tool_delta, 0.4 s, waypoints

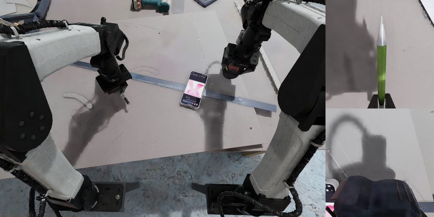R 253 490 371, 0 100 4, 96 1 -29, 62. L -166 513 296, 0 100 -2, 83 1 56, 8. Camera 564, -1 92 40, 100 2 0

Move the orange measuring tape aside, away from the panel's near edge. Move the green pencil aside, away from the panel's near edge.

R502501530499495502459 L511506517498501492492
